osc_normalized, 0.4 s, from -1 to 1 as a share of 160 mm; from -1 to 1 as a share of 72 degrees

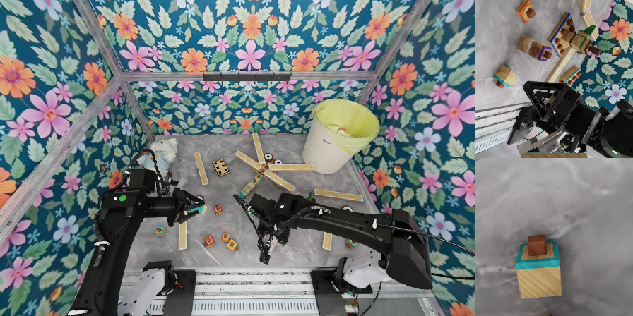R 142 -64 97, 0 2 -100, 39 92 2, 57. L 188 183 248, 24 -80 -55, 41 -43 80, 30. Camera -46 62 799, 62 0 -78, 0 -100 0

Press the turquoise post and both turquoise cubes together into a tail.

[0.001, -0.001, -0.001, -0.001, 0.001, 0.003, -0.27, 0.000, 0.000, 0.000, 0.000, 0.000, 0.000, 1.00]
